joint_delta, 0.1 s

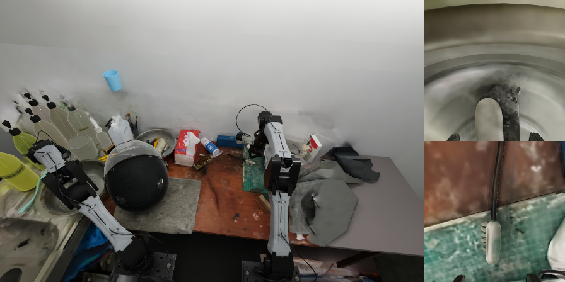R joints 3 145 144 -82 -9 -71, 507 -184 91, 10 16 -98, 96 -28 5, 47. L joints 56 145 134 -73 6 22, 304 646 50, 15 3 -99, 55 -83 6, 54. Camera -119 0 837, 68 3 -73, 8 -100 3

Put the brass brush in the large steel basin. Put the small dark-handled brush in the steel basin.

R500500500500500500499 L498504536467500498501
